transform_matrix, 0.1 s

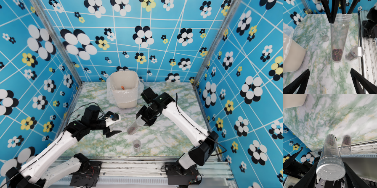R 213 -48 243, -3 46 -89, -53 -76 -37, 55. L 206 93 210, 29 -75 -60, -95 -27 -13, 92. Camera -103 -50 899, 62 0 -78, 1 -100 0
right matrix: 0.846 -0.533 -0.032 0.213 -0.462 -0.761 0.456 -0.048 -0.268 -0.370 -0.889 0.243; gripper: 0.055
left matrix: 0.067 -0.954 0.292 0.206 -0.609 -0.271 -0.745 0.093 0.790 -0.128 -0.599 0.210; gripper: 0.092

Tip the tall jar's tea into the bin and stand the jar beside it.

right matrix: 0.835 -0.549 -0.030 0.219 -0.457 -0.723 0.519 -0.032 -0.306 -0.420 -0.854 0.256; gripper: 0.049
left matrix: 0.049 -0.960 0.276 0.202 -0.601 -0.249 -0.760 0.092 0.798 -0.128 -0.589 0.207; gripper: 0.093
